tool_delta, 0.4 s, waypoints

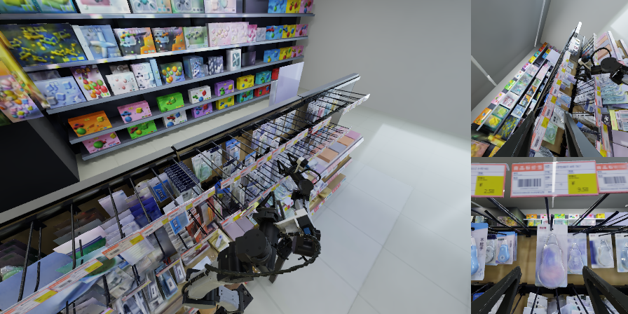R 264 610 715, -55 -55 63, 76 -1 65, 89. L 121 447 325, 31 -13 94, 52 86 -5, 45. Camera 1082, 0 64 77, 100 0 0

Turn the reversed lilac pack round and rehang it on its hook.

done
